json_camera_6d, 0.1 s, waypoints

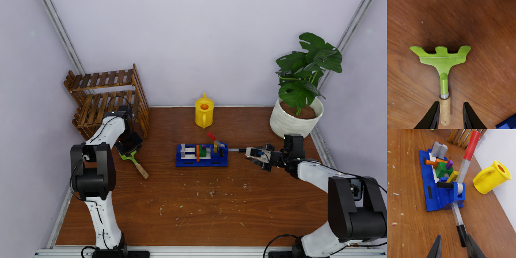R 228 106 892, -75 -6 66, 22 -96 15, 30. L -265 106 961, 1 57 82, 77 -53 36, 30. Camera 882, -1 -63 -78
{"right": {"position": [0.228, 0.106, 0.892], "rotation": [-0.631, -0.257, -0.732, 0.216, -0.964, 0.153], "gripper": 0.030}, "left": {"position": [-0.265, 0.106, 0.961], "rotation": [-0.639, -0.628, 0.444, 0.769, -0.528, 0.359], "gripper": 0.030}}

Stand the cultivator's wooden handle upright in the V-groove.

{"right": {"position": [0.228, 0.122, 0.877], "rotation": [-0.564, -0.474, -0.676, 0.285, -0.880, 0.380], "gripper": 0.031}, "left": {"position": [-0.266, 0.117, 0.960], "rotation": [-0.642, -0.593, 0.486, 0.766, -0.518, 0.379], "gripper": 0.030}}
